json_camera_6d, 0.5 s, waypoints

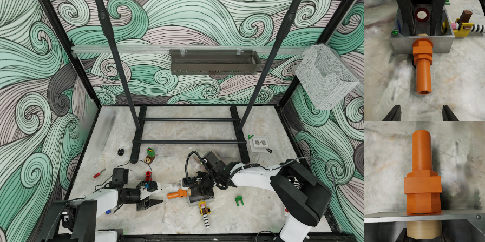R 47 313 803, -62 58 53, -17 -76 63, 29. L -97 317 766, 85 20 49, 18 76 -62, 43. Camera 844, 1 -63 -78
{"right": {"position": [0.047, 0.313, 0.803], "rotation": [-0.768, -0.301, -0.565, -0.166, -0.759, 0.629], "gripper": 0.029}, "left": {"position": [-0.097, 0.317, 0.766], "rotation": [0.503, -0.612, -0.610, 0.179, 0.765, -0.619], "gripper": 0.043}}

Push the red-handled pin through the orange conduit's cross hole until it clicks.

{"right": {"position": [0.047, 0.313, 0.803], "rotation": [-0.768, -0.301, -0.565, -0.166, -0.759, 0.629], "gripper": 0.000}, "left": {"position": [-0.188, 0.285, 0.770], "rotation": [0.641, -0.682, -0.352, 0.373, 0.677, -0.634], "gripper": 0.043}}
